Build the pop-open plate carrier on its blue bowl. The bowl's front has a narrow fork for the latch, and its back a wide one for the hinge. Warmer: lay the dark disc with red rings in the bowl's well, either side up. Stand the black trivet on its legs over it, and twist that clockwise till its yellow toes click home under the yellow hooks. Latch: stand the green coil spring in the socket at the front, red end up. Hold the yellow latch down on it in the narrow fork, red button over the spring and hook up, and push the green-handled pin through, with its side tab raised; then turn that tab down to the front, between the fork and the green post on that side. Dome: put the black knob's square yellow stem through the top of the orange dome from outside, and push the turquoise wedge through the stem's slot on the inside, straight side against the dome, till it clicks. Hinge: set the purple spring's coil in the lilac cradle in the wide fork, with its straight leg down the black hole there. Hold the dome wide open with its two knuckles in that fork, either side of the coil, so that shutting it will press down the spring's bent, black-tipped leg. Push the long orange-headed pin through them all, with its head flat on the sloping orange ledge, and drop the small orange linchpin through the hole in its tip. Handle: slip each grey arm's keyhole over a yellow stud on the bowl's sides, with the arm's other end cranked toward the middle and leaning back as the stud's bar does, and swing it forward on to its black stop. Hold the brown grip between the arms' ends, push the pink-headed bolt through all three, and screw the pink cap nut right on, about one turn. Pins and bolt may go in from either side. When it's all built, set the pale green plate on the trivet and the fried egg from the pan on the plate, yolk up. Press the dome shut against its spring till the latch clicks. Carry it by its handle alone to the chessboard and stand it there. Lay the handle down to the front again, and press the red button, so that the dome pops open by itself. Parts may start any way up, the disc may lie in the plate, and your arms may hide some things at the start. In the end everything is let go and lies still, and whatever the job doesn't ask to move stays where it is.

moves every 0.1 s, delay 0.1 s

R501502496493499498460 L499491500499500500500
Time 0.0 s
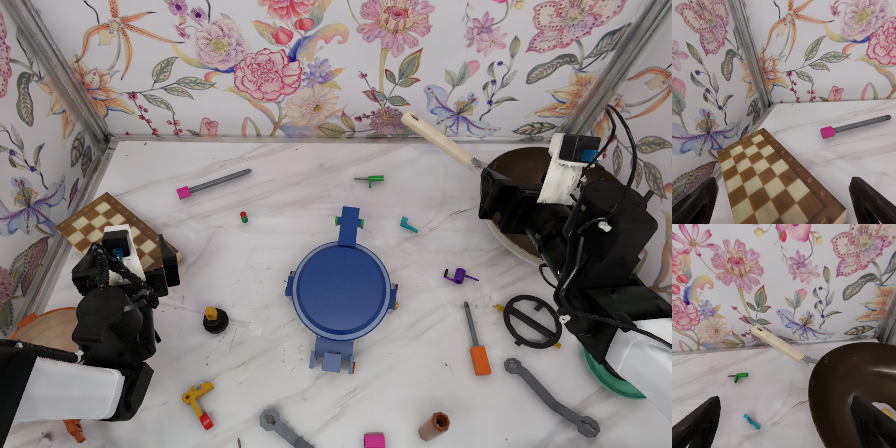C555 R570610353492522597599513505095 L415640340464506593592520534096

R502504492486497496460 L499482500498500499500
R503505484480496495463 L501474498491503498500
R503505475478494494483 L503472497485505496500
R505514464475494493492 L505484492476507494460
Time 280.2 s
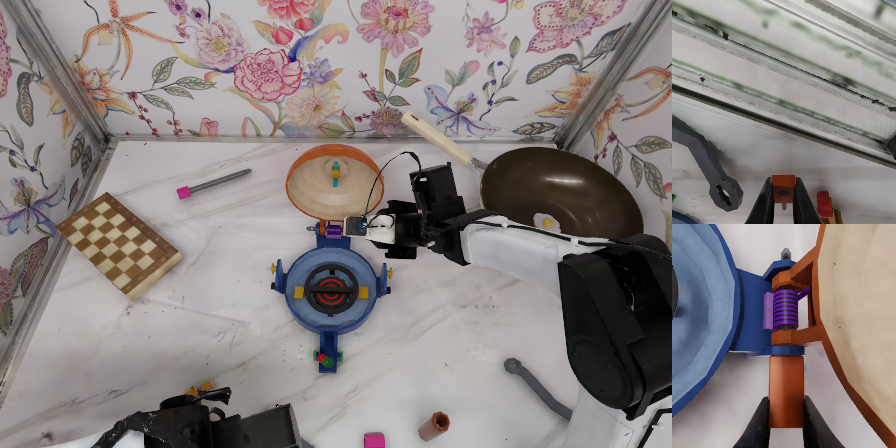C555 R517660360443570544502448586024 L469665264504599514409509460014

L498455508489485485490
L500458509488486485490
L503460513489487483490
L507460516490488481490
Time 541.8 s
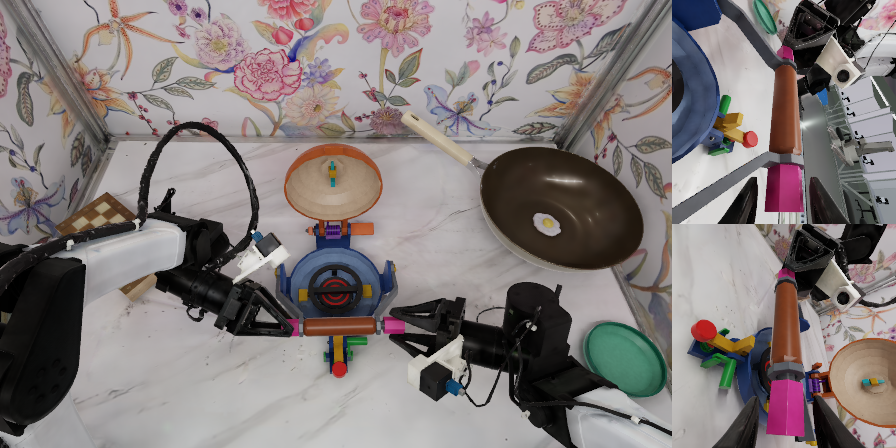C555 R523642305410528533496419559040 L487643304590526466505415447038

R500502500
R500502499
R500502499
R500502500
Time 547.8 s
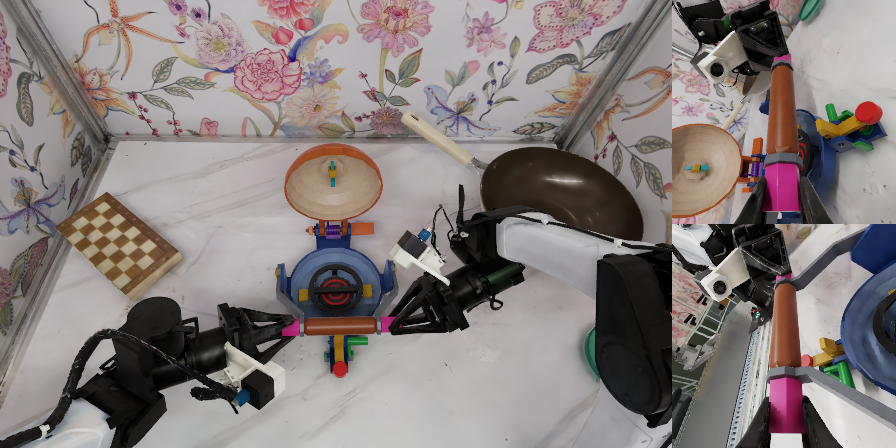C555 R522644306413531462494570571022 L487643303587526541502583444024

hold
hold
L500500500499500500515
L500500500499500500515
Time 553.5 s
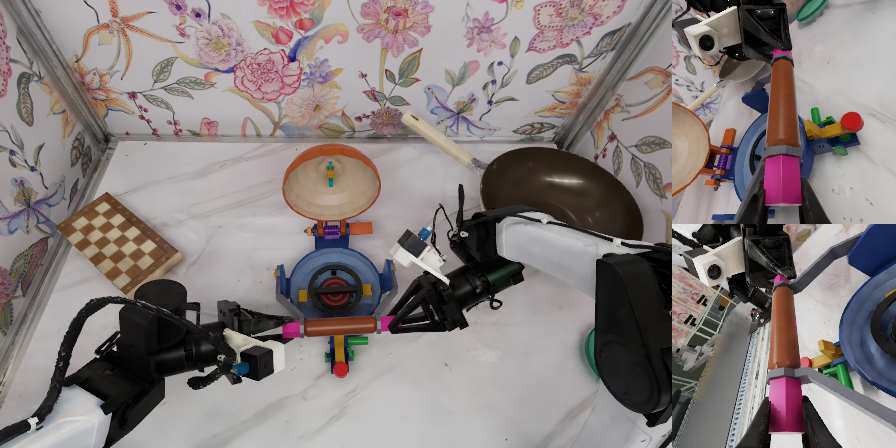C555 R522644306413531462494570571022 L486644303586534537506567426023

L501495501526501503500
L500495501520501503500
L500495501518501503500
L501496501517501503500
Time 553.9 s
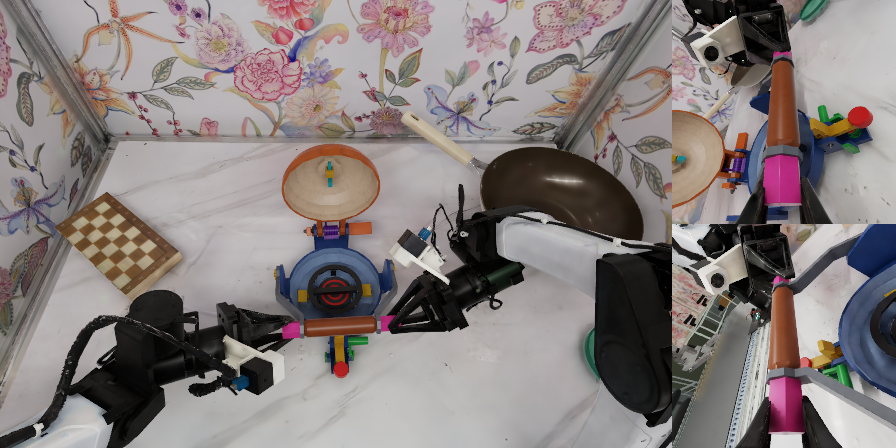C555 R521644306413531462494570571022 L486644303586531540506572431023

L501495501516501503500
L500495501514501503500
L500496501512501503500
L500496501510501502500
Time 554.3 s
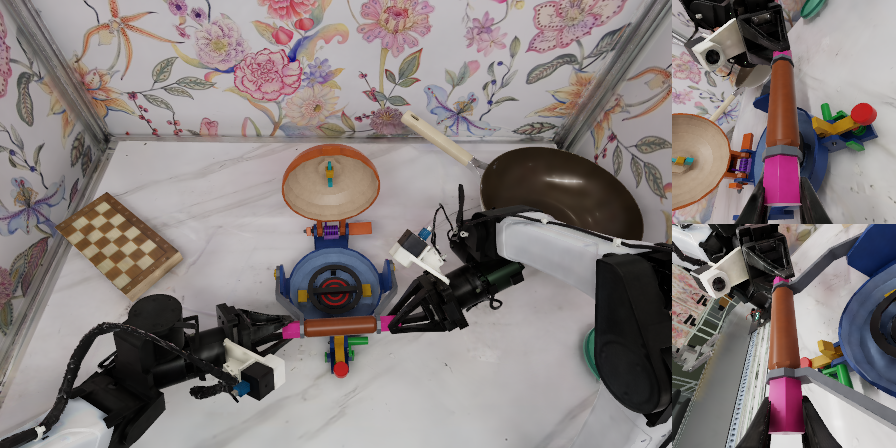C555 R522644306413531462494570571022 L486644303586529542505577437023

L501496501508501502506
L501496500505501501500
L501496500503501500500
L501496500
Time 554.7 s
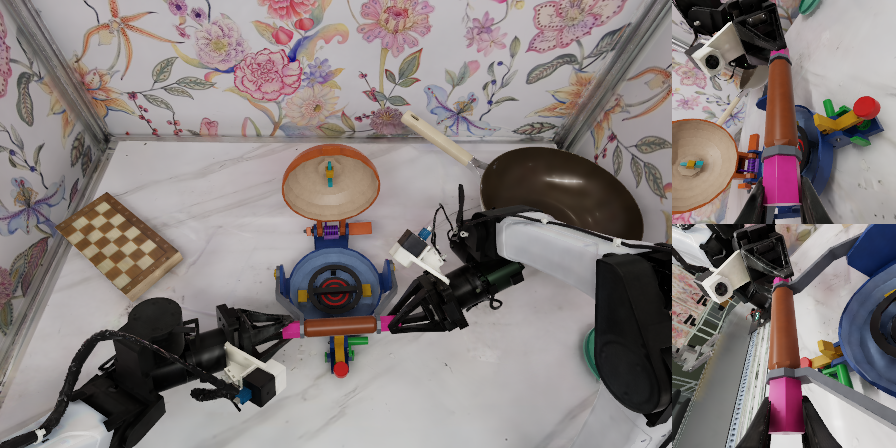C555 R522644306413531462494570571022 L486644304585529543502581442024

L501497500
L501497500
R501500499499499500518 L501497500499500498516
R501500499499499500518 L501497500499500498516
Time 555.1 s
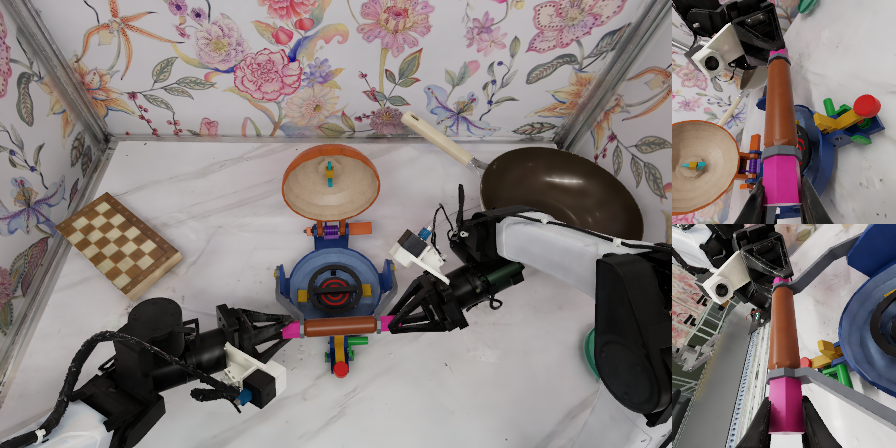C555 R522644307413532462495570571028 L486643304586528543501584446029

R500499498499500500511 L500499500496500498511
R498491497 L499505500491499499500
R498491497 L499506500491498499500
R498492497 L499506500491498499500
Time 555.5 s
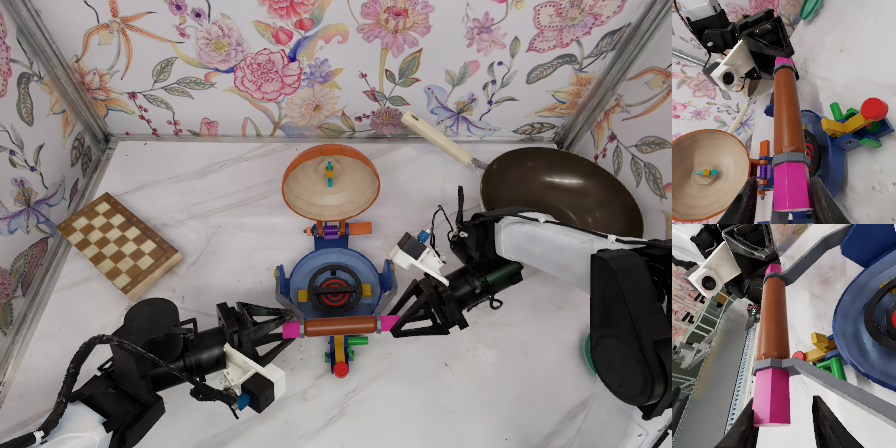C555 R522646307414533462495570571039 L487641303587525542501586449039

R501490499 L495512495489500502500
R505489500 L491517488488502504500
R513487503 L486513485490503504500
R520485507 L483507484493502503500
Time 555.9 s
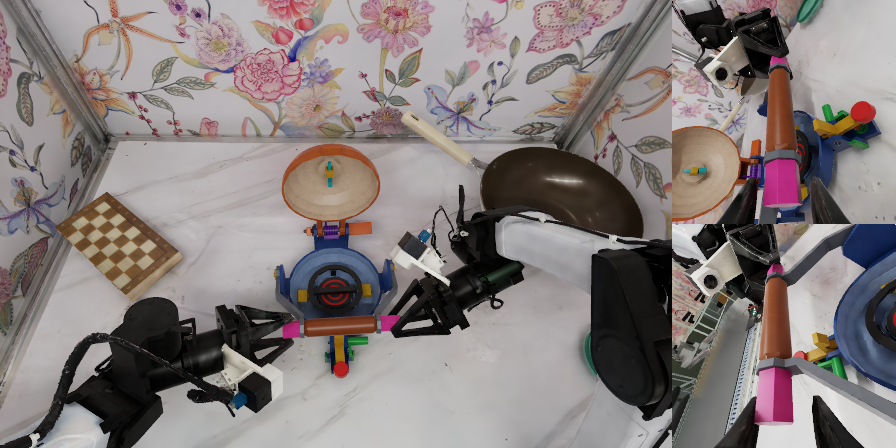C555 R523645307414533462495570571039 L486642302587527540501582443039

R523487508495507498492 L480506486495501503500
R523491505489513495492 L479508486495500503500
R525493501485517492500 L480508492496498502500
R528490501485520491500 L483505496498497502500
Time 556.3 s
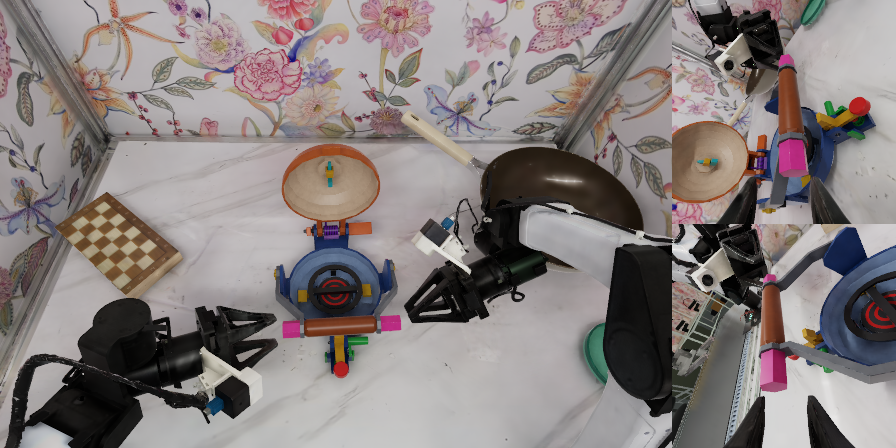C555 R530642311411534469503571570032 L480638300587525542503583444039

R531490504487522491500 L489509497498498502500
R533493505486523491500 L494512496497499503500
R533497503485523491500 L497514496496500503500
R533498502484523490500 L497515496495500503500
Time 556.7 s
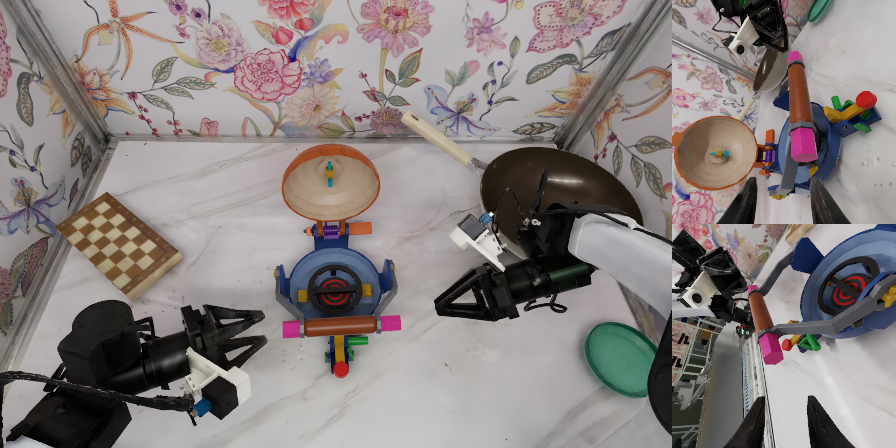C555 R543639313409540488527577557032 L477636300587524544505584446039

R532498501484522490500 L497515496495500503500
R533498501485523491500 L497514497496500502500
R533500499485523491500 L497512497497500502500
R534501498485523491500 L498509498
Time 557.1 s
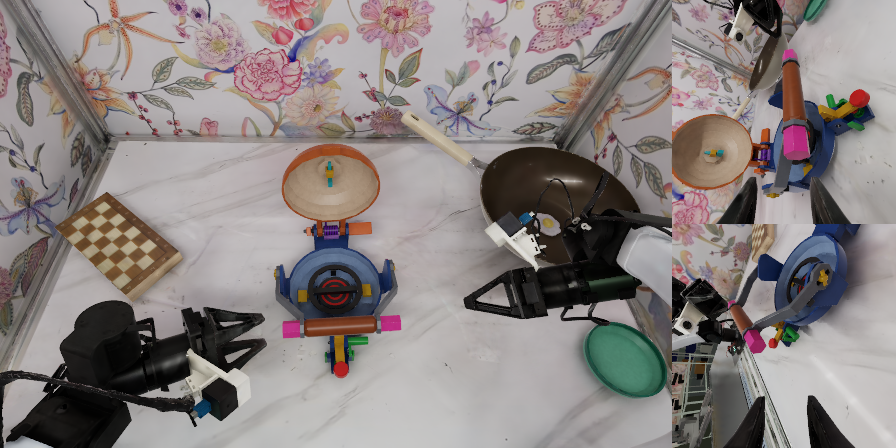C555 R554638314413549504546579539032 L477638299586526544503583444039

R533501497485523491500 L499503499
R534502497485523491500
R534503495485523491500
R534503495486523491500
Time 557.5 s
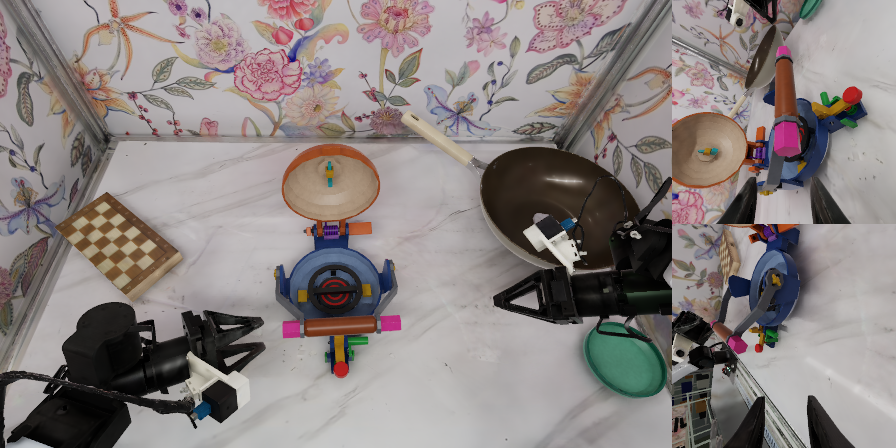C555 R565637313420557516560578520032 L477639299586527543503582443039

R534504494486523491500
R534504493486523492500
R535505493486523492500
R535505492486524491500
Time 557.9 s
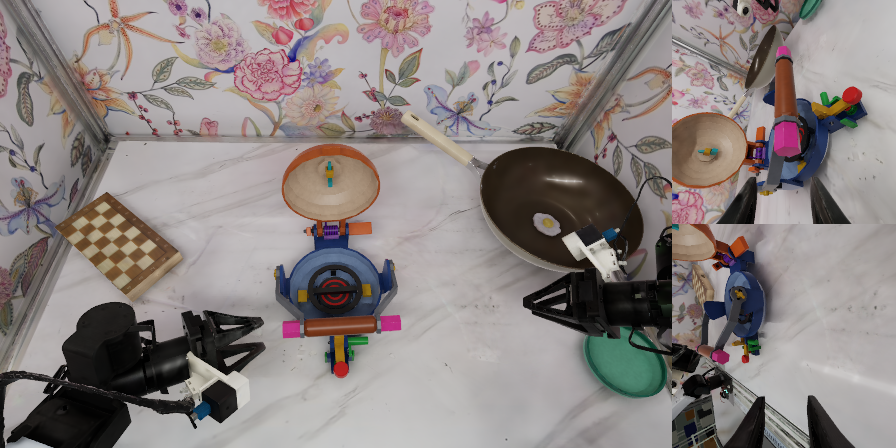C555 R578638311432568527569572492032 L477639299586527543503582443039

R535505492487524491500
R535504492488524490500
R536504492488524490500
R537505492488524490500
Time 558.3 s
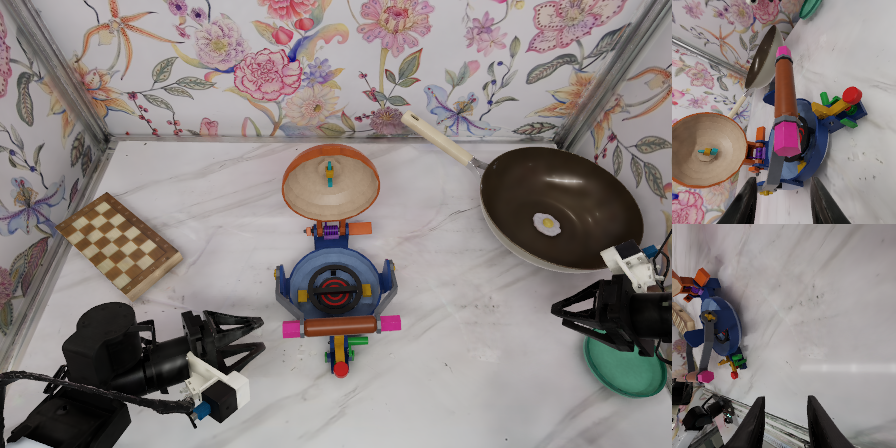C555 R587639308444577532571564470032 L477639299586527543503582443039

R538505491489524489500
R539504491489524489500
R539504491490524488500
R540505490490524488500
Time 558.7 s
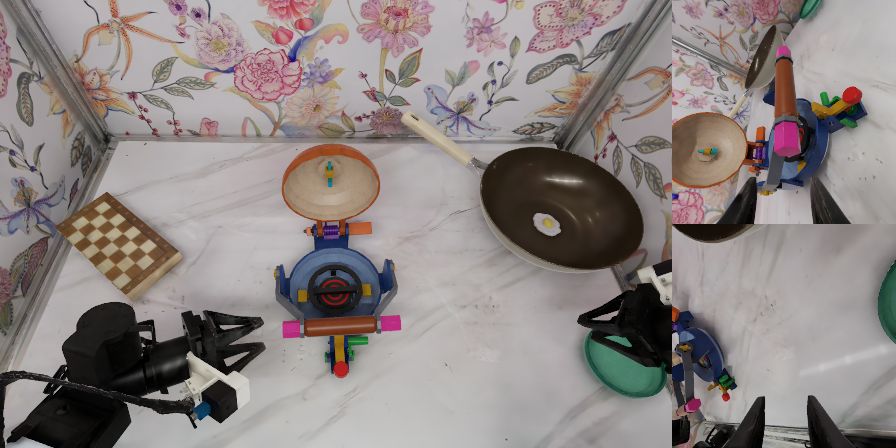C555 R598641303461586532565551443032 L477639299586527543503582443039

R540506489490524487500
R539507488490525487500
R538508487490525487500
R538510485489525487500
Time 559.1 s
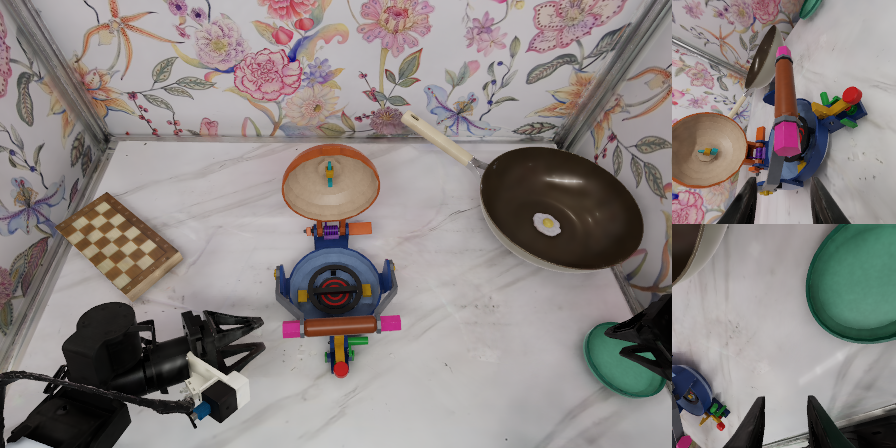C555 R609643299478593529555537425032 L477639299586527543503582443039

R536514483489526488500
R535517481489526488500
R533519481489526488500
R532519482490525487500
